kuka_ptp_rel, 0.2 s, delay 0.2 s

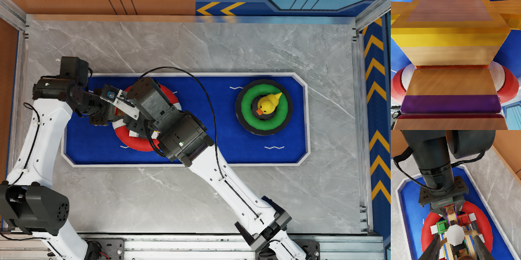R joints 43 140 150 -57 -14 -18, 422 146 212, 31 63 -71, 91 -41 4, 40. L joints -3 129 109 -71 30 -85, 430 207 72, -4 -50 -87, 99 -10 2, 31. Camera 301 -10 860, 10 -1 -100, 1 -100 1

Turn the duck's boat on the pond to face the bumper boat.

R: PTP_REL {A1 -0.05, A2 0.13, A3 0.29, A4 -0.21, A5 -0.03, A6 0.00}
R: GRIP(39.1)
L: GRIP(0.0)
